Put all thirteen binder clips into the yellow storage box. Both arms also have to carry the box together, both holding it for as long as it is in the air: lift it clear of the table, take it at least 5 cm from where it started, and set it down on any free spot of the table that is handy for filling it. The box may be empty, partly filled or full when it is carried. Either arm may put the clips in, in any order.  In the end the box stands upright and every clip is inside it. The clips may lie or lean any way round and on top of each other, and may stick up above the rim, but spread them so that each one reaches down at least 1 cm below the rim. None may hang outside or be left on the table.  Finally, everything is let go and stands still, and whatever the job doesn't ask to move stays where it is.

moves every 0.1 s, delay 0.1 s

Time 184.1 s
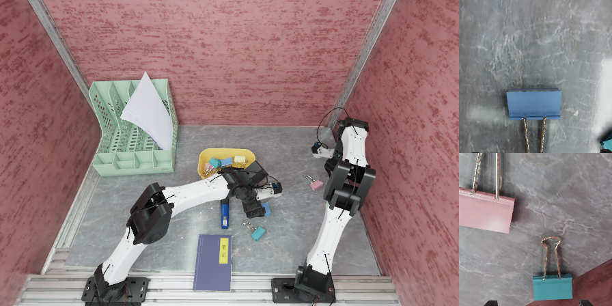C552 R611703380512599490570499571054 L533708348547588506516499401077

hold
hold
hold
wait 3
R510503499498497498500 L502502501
R517506497495494496500 L503504501
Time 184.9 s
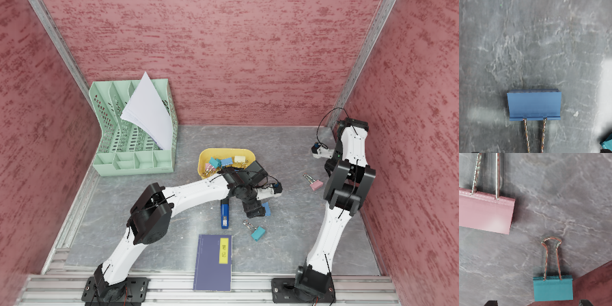C552 R611703380512599490570499571054 L533707348547588507516499401077

R522507495494493496500 L504506501
R521507492493493496500 L505507501
R517504492493493497500 L506508502
R512502493494493497500 L506509502
R507503495495494498500 L505509501
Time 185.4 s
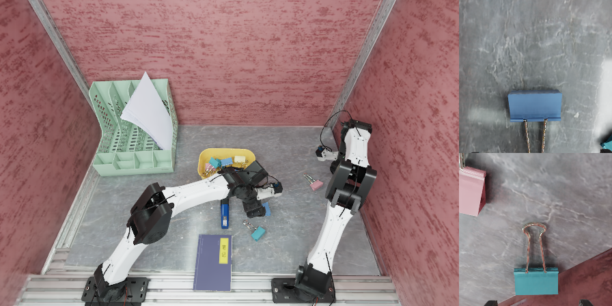C552 R618706380518597485567499574054 L533708348547588507516499401077

R503506494496496499500 L504509500
R502508494497497500500 L504507500
R502510494498498500500 L504507500
R502511495 L503508500
R502506497 L503507500
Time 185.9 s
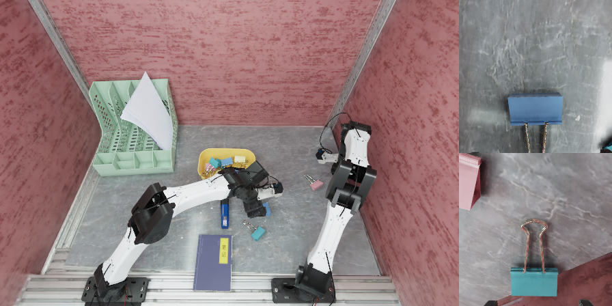C552 R619708379519597483565501576054 L534708348548588507515499401077

R502501499 L502504501
R501499499 L501502501
R501498498 L500500501
R500498497
R500498497
